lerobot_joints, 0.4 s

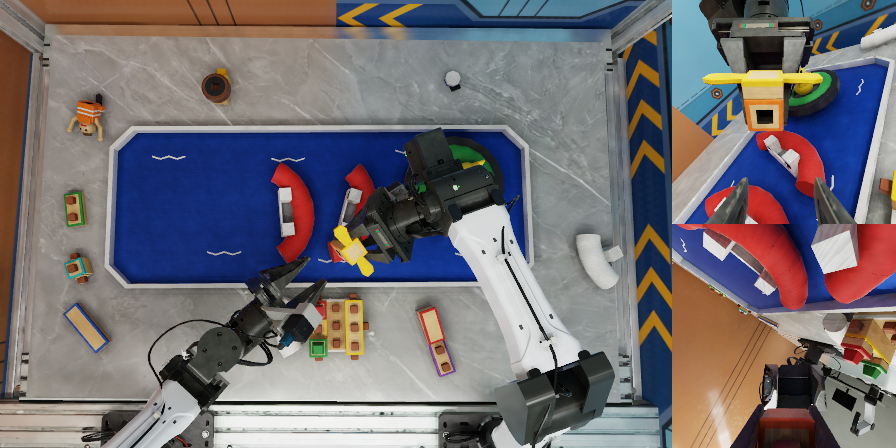R joints 20 123 104 -73 -58 57, 339 -32 157, -29 80 -53, -71 -55 -45, 31. L joints -41 87 22 54 8 29, 290 25 139, 65 -74 -19, -72 -52 -46, 49. Camera 301 -10 860, 10 -1 -100, 1 -100 1
{"right_j1.pos": 19.7, "right_j2.pos": 123.1, "right_j3.pos": 104.4, "right_j4.pos": -73.1, "right_j5.pos": -58.2, "right_j6.pos": 56.9, "right_grip.pos": 33, "left_j1.pos": -41.2, "left_j2.pos": 87.3, "left_j3.pos": 22.4, "left_j4.pos": 53.7, "left_j5.pos": 7.7, "left_j6.pos": 29.1, "left_grip.pos": 52}

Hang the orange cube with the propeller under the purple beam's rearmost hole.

{"right_j1.pos": 19.7, "right_j2.pos": 123.2, "right_j3.pos": 104.4, "right_j4.pos": -73.1, "right_j5.pos": -58.2, "right_j6.pos": 56.9, "right_grip.pos": 0, "left_j1.pos": -41.5, "left_j2.pos": 85.9, "left_j3.pos": 24.0, "left_j4.pos": 56.0, "left_j5.pos": 8.0, "left_j6.pos": 28.6, "left_grip.pos": 52}
